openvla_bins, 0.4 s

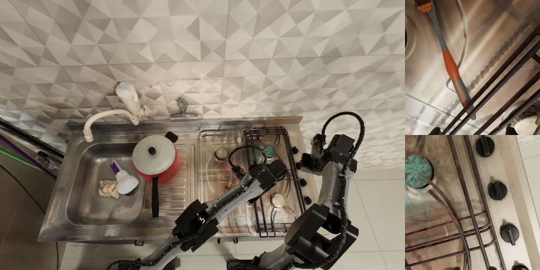R 407 118 839, 3 13 99, 97 25 -7, 21. L 200 236 856, 8 45 89, 78 -58 22, 47. Camera 1094, -3 -48 -88

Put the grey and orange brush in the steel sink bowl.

128 128 128 128 129 128 60 123 126 127 123 117 115 130
